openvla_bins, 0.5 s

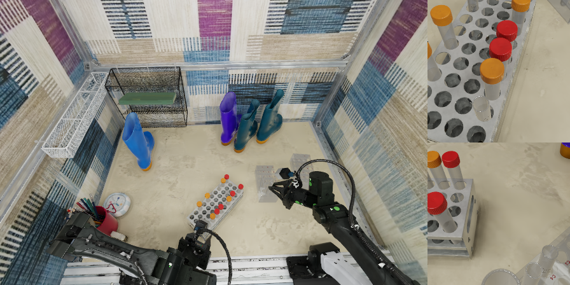R 231 174 794, -67 -14 73, 64 -59 49, 14. L -32 318 691, 37 -23 90, 91 31 -29, 35. Camera 887, -1 -63 -78

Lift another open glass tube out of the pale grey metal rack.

128 128 128 127 128 128 28 128 127 128 128 128 127 99
